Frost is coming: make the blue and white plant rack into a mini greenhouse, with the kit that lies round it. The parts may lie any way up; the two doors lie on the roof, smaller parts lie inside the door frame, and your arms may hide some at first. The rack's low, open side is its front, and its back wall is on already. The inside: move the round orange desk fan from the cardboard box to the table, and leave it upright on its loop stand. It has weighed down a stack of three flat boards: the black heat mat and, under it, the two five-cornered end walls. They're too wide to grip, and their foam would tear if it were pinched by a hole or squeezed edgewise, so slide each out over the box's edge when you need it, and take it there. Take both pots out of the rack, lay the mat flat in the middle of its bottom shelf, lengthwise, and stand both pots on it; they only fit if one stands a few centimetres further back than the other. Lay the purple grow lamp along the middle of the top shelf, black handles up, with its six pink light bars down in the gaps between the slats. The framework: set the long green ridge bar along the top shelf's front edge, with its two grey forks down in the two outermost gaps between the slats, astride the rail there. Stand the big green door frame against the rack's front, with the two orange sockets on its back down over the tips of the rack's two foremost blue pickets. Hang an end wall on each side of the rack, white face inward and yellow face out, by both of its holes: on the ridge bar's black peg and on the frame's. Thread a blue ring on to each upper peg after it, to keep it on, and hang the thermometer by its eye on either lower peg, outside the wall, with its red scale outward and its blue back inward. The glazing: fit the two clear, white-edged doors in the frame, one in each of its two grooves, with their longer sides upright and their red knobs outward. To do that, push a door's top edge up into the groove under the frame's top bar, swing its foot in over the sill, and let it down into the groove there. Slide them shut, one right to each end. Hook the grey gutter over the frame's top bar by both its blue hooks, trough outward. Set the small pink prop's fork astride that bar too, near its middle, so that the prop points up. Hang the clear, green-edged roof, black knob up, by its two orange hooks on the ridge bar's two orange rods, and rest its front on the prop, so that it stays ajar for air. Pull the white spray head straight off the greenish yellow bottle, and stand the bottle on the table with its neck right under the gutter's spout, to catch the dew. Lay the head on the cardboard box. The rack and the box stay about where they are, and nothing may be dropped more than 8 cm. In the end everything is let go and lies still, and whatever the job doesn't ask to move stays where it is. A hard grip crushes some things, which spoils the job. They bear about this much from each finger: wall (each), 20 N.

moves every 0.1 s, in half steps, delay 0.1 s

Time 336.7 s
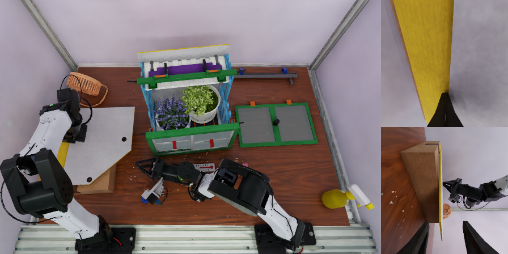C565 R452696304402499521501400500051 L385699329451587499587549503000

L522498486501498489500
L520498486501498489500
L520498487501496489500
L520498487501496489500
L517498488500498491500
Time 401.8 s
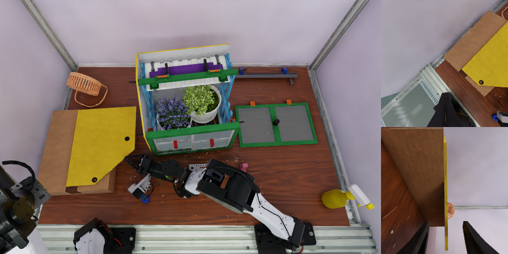C565 R441701310404499528501400500051 L396647269445579527564519574000

L507480481513500511500
L504480487513500511500
L506478487513502511500
L508478493512504512500
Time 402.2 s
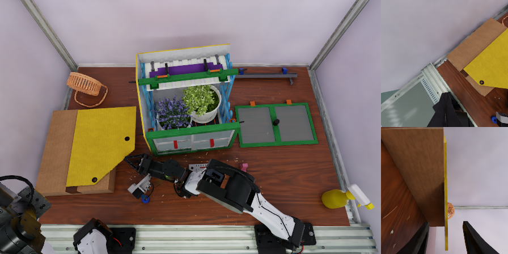C565 R441701310404499528501400500051 L397645264441576528559517579000

L506478496512506512500
L506480501510508512500
L504480497509506513500
L505478503509510513500
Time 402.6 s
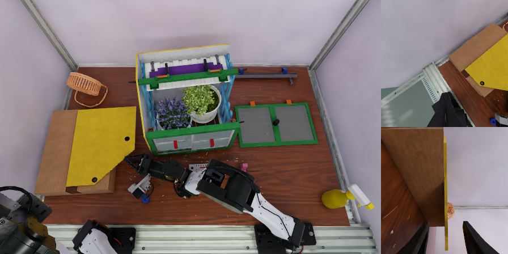C565 R441701310404499528501400500051 L398643261438573528555515582000

L505480512506512514500
L505482513505512512500
L501486516504514511500
L498486513504510511500
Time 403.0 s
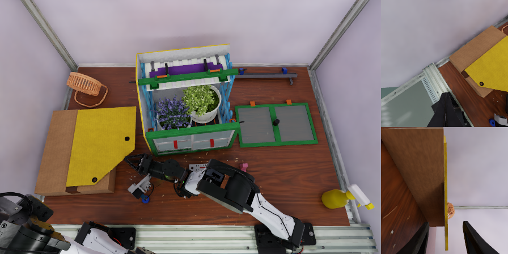C565 R441701310404499528501400500051 L400642261437572530555514583000

L497486510502508510500
L496486509502506510500
L494488508502506510500
L493488505503502508500
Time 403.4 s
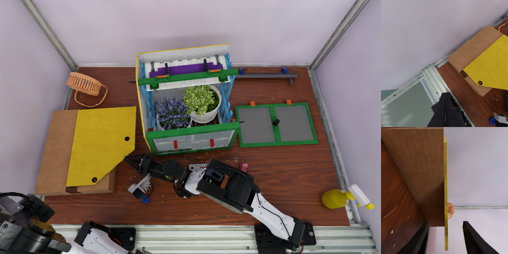C565 R441701310404499528501400500051 L400642261437571532558515580000

L493490501501500507500
L493496501
L494498499
L496500498
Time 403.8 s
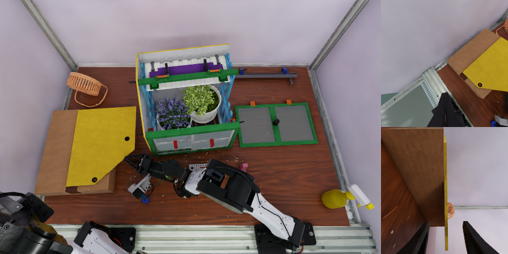C565 R441701310404499528501400500051 L400640262436568534559515580000

L497502496
L499504497
L499504497
hold
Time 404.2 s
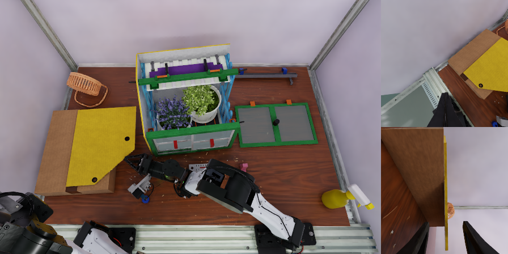C565 R441701310404499528501400500051 L399640262435568534558516580000

hold
hold
R488506505499502497500
R474512512498504495500
R475512510498504495500
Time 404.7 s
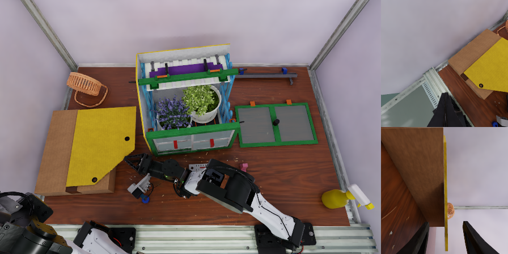C565 R440701310404499528502400500051 L399640262435568533558516580000

R476512508498504495500
R478510505
R475508505499502497500
R479504505
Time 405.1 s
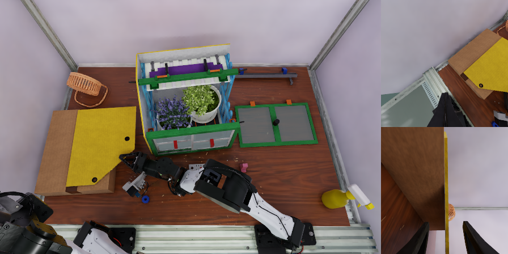C565 R436701312404499528501400501051 L399640262435568533558516580000

R482504505500502500500
R484502505
R484500505
R483498503500502500500
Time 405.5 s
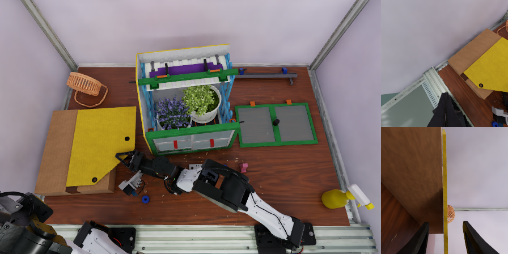C565 R433701313404498528502400500051 L399641262435568533558516580000

R487500503
R493504501
R498508499
R500508500
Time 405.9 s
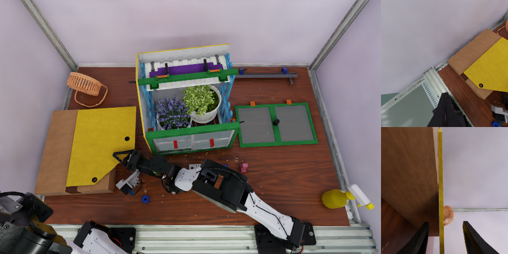C565 R431700313404497528503400500051 L399641262435568533558516580000

R500506500
R500506500
R500506500
R500506500
hold
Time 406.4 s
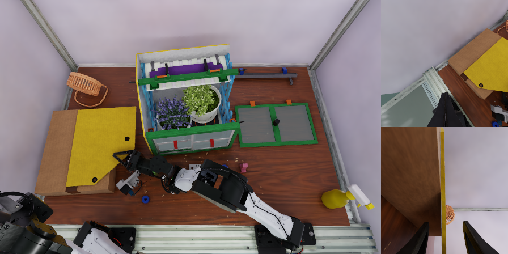C565 R431700313404498529502400500051 L399641262435568533558516580000

hold
hold
R500498500502500501460
R500498500502500501460
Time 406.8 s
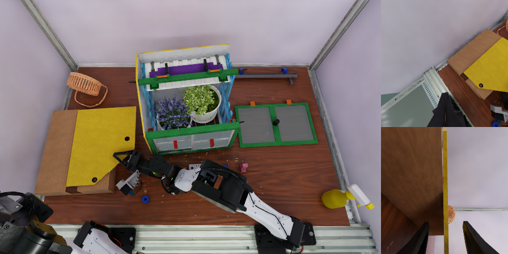C565 R431701313404499529502400500051 L399641262435568533558516580000

R500498500502500501474
R500498500502500501493
R500496500
hold
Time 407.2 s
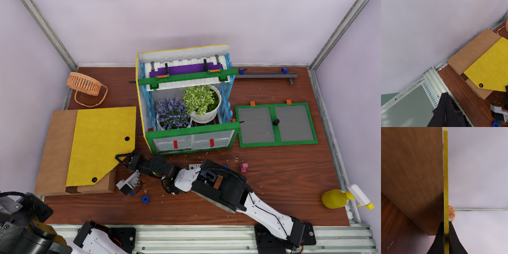C565 R431701313404499529502400500005 L399641262435568533558516580000

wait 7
R498482499500500504500
R497468501501500507500
R489454499
R481438497498500504500
R471408495
R465380494499500506500
R466340492504500515500
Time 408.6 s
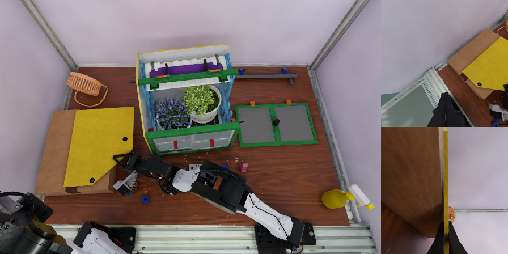C565 R429701313404500529500400501005 L399641262435568533558516580000

R477356497505500516500
R479344497505500521500
R489384499504500515500
R496412500501500512500
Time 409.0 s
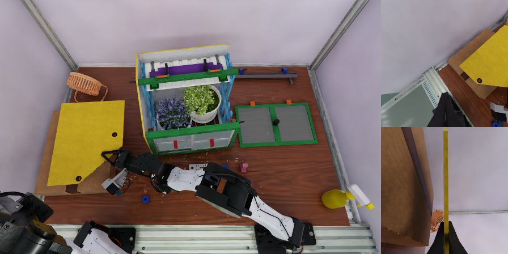C565 R423685311404496529504400499005 L399641262435568533558516580000

R503430499502500510500
R504434502502500510500
R504432502502500510500
R504430502502500510500
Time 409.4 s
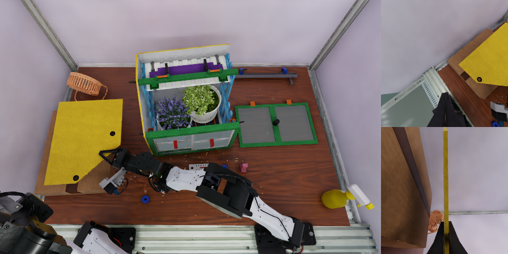C565 R423684311404496529504400499005 L399641262435568533558516580000

R504434502502500510500
R504446502502500510500
R502470501501500507500
hold
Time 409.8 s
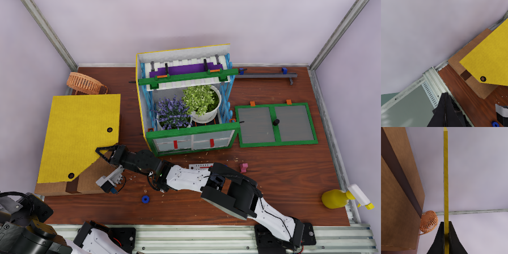C565 R423675311405491528508400497005 L399641262435568533558516580000

R499512502
R501512503
R500512500
R500512500
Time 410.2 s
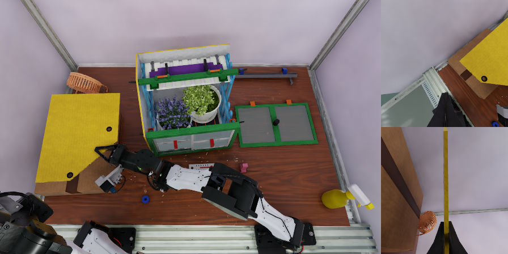C565 R423674311405491528509400498005 L399641262435568533558516580000

R498512499
R500512500
R500514500
R500514500
R500516500
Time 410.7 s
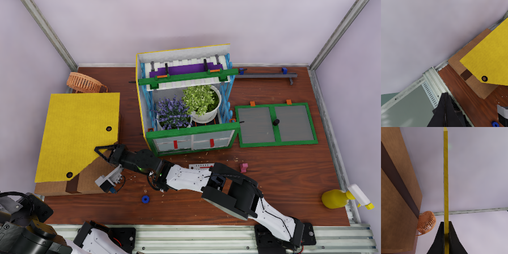C565 R423673311405490528510401498005 L399641262435568533558516580000

R498516499
R500516500
R500516500
R500516500
R500512500
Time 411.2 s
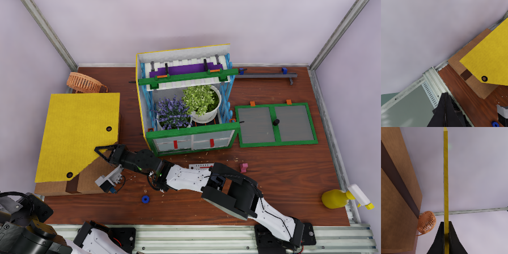C565 R423674311405490528510401498005 L399641262435568533558516580000

R500508500
R500504500
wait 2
R504476500494504490500
R507452499489508481500
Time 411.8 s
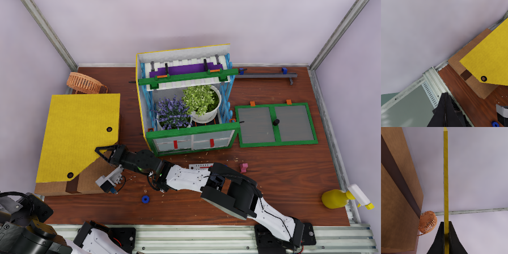C565 R423675311405491528509400498005 L399641262435568533558516580000

R510420498489510481500
R514372494493510492500
R514342489497508501500
R509366491500506504500
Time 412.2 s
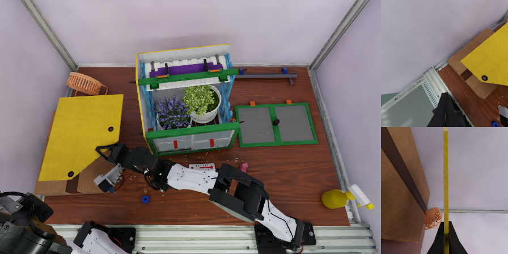C565 R424672311405503532498400503005 L399641262435568533558516580000

R511376492500506504500
R513384491
R517374488497504501500
R517374488499504506500
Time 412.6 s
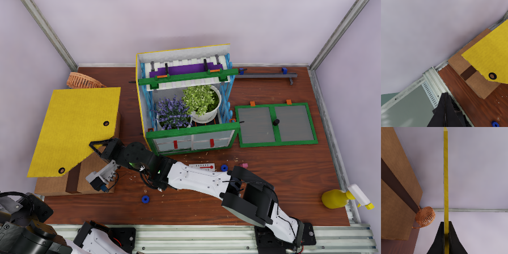C565 R424661310406504534497400504005 L399641262435568533558516580000

R528356489500502509500
R536354491499502511500
R544352493499502511500
R538374494500500509500
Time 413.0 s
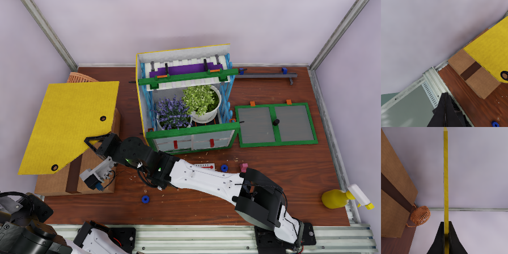C565 R426649309406505534497400506005 L399641262435568533558516580000

R547372494499500511500
R555376493500498509500
R566370497500498509500
R557382497502498510500
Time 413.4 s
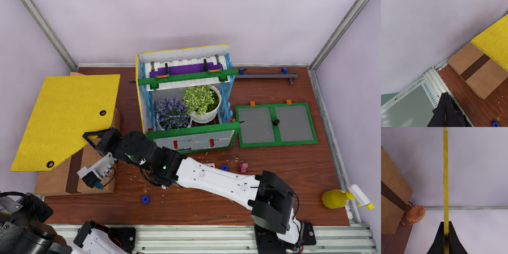C565 R430639309406504534498400507005 L399641262435568533558516580000

R563380495501498512500
R567386495499500511500
R578384496497500510500
R566396497500500509500
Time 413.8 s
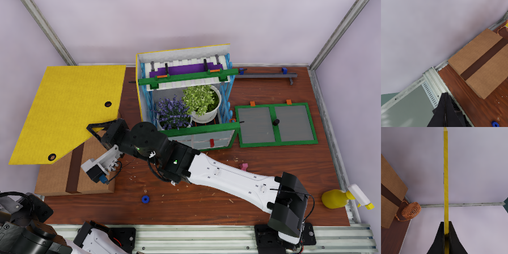C565 R437629310406503535500400508005 L399641262435568533558516580000

R572400498500502509500
R577410498498504508500
R589412501497506505500
R574424499499506506500
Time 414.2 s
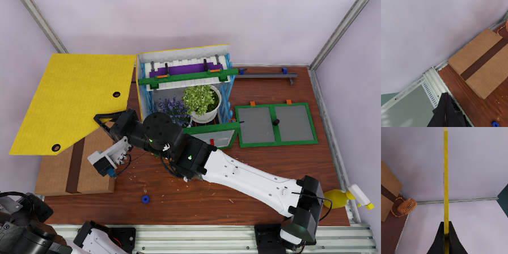C565 R444620312407501537502400508005 L399641262435568533558516580000

R580432500499508506500 L497496501502500501500
R584446501498510504500 L496492504503500504500
R597454508495514502500 L493488505504500506500
R580454506496512503500 L492488507504500506500
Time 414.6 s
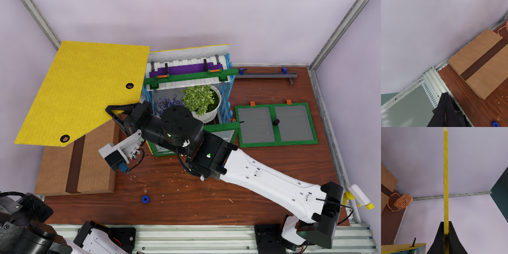C565 R455611313409499541505401509005 L399641262435568533558516580000

R586452507497514505500 L471478513507500512500
R590458507498518504500 L451468518510498516500
R604468511495522502500 L435462524512498517500
R614466514495524502500 L426462542514504518500
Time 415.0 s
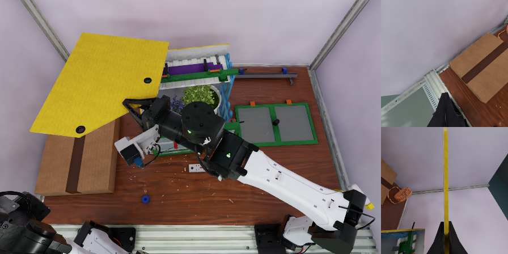C565 R465608316412499547506401510005 L396639262432565533555517582000

R616464513496524503500 L422464558514510516500
R615470510496524503500 L423466562514510516500
R611476510495524502500 L432468560515504514500
R609482509492524503500 L444472559516502512500
